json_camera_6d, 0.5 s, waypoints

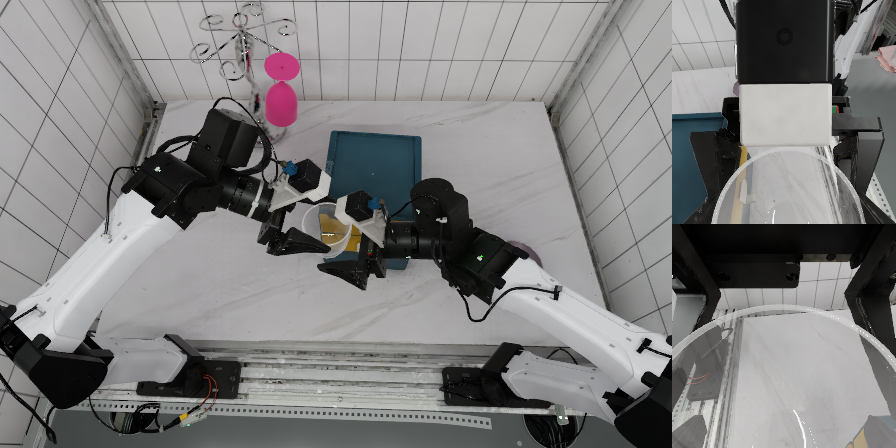R -8 27 662, -94 2 34, 16 -86 49, 94. L -15 2 619, 89 34 31, -16 86 -49, 75. Camera 870, -2 -49 -87
{"right": {"position": [-0.008, 0.027, 0.662], "rotation": [-0.301, -0.512, -0.805, 0.162, -0.859, 0.486], "gripper": 0.094}, "left": {"position": [-0.015, 0.002, 0.619], "rotation": [0.434, -0.385, -0.814, -0.155, 0.858, -0.489], "gripper": 0.075}}

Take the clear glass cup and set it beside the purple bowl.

{"right": {"position": [-0.009, 0.025, 0.662], "rotation": [-0.300, -0.510, -0.806, 0.168, -0.860, 0.482], "gripper": 0.090}, "left": {"position": [-0.015, 0.002, 0.619], "rotation": [0.434, -0.385, -0.814, -0.155, 0.858, -0.489], "gripper": 0.069}}
